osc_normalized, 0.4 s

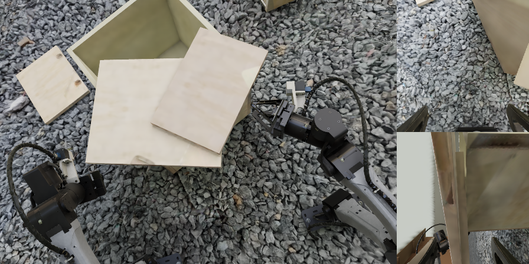R 291 -143 375, 72 70 -6, -2 -6 -100, 65. L 273 357 318, 45 1 -89, 0 -100 -1, 93. Camera -7 -4 1191, 34 2 -94, -30 -95 -13

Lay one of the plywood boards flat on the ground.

[-0.002, 0.003, 0.000, -0.002, -0.005, 0.004, -0.36, 0.000, 0.000, 0.000, 0.000, 0.000, 0.000, -1.00]
